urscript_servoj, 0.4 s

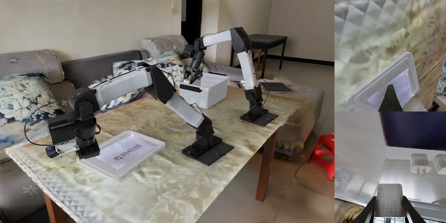R joints 3 111 94 -64 -26 90, 395 -134 129, 11 44 -89, -99 -6 -15, 42. L joints 78 138 125 -79 29 4, 175 662 83, 48 -13 -87, 84 -23 49, 0. Camera -533 988 553, 64 -66 -39, -71 -70 0
servoj([0.0506, 1.9375, 1.6355, -1.1184, -0.4565, 1.5660]) # right
rq_move(140) # right
servoj([1.3632, 2.4005, 2.1787, -1.3859, 0.5137, 0.0725]) # left
rq_move(255) # left

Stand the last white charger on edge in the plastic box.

servoj([0.0691, 1.9479, 1.5687, -1.0585, -0.4388, 1.5953]) # right
rq_move(171) # right
